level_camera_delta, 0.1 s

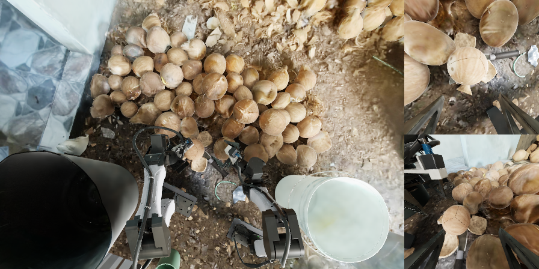R 87 868 13, -75 31 59, 65 14 75, 91. L -89 886 -10, 41 91 10, 61 -19 -77, 91. Camera 1045, 0 100 10, 100 0 0

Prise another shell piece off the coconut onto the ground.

R500500500500500500501 L504522497498476491501
